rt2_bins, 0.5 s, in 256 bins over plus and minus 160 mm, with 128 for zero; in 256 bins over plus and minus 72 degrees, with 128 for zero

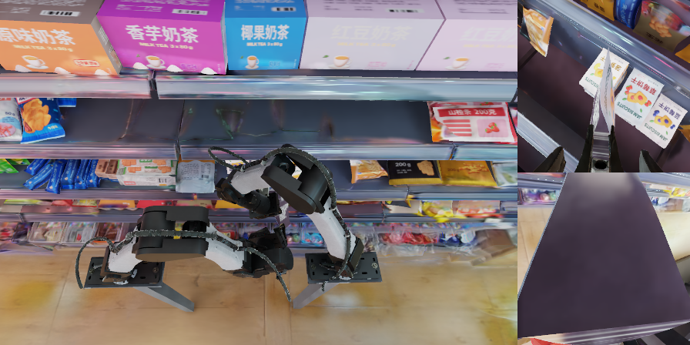R 190 -130 193, 8 -56 -83, -2 -83 56, 20. L 128 -119 204, 76 -36 -54, 0 83 -55, 58. Camera -181 -45 1111, 49 -3 -87, -2 -100 2

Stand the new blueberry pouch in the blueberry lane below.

0 129 128 129 128 128 128 231 141 121 120 135 134 127 94
